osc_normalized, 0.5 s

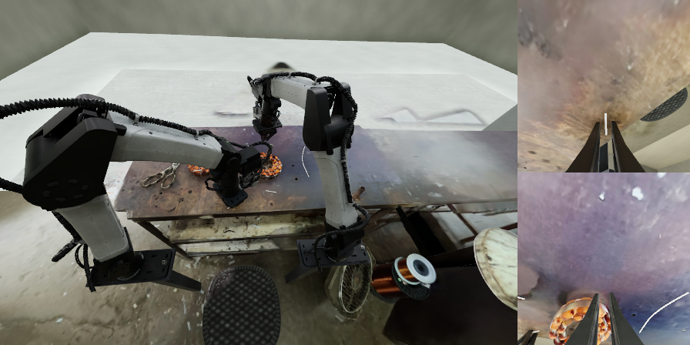R 444 -120 69, 10 4 -99, 34 -94 0, 14. L 174 18 13, -1 1 -100, -80 -60 0, 16. Camera -110 -32 549, 61 -8 -79, -8 -100 4

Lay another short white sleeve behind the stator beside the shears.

[-0.004, -0.001, 0.009, 0.001, -0.004, -0.001, 0.70, -0.003, 0.004, 0.044, 0.005, 0.004, 0.000, 1.00]
